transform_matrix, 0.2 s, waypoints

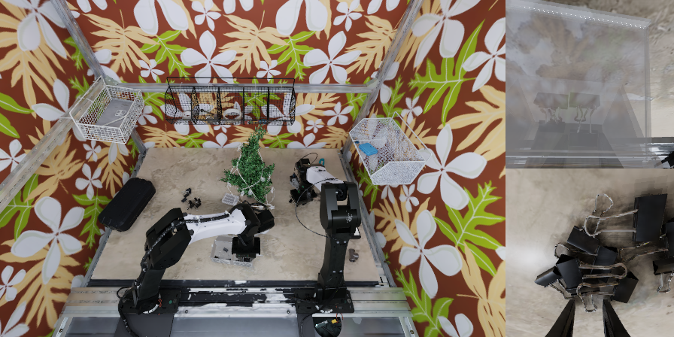R 391 -278 14, -1 1 -100, 31 -95 -1, 26. L 138 -31 36, -26 0 -97, -3 -100 1, 25. Camera -116 -51 891, 64 0 -77, 0 -100 0
right matrix: 0.952 0.308 -0.006 0.391 0.308 -0.951 0.005 -0.278 -0.005 -0.007 -1.000 0.014; gripper: 0.026
left matrix: 0.965 -0.035 -0.258 0.138 -0.036 -0.999 0.001 -0.031 -0.258 0.008 -0.966 0.036; gripper: 0.025

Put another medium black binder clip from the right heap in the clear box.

right matrix: 0.952 0.306 -0.005 0.388 0.306 -0.952 0.006 -0.278 -0.003 -0.007 -1.000 0.011; gripper: 0.003
left matrix: 0.964 -0.030 -0.265 0.137 -0.028 -1.000 0.011 -0.028 -0.265 -0.003 -0.964 0.036; gripper: 0.038
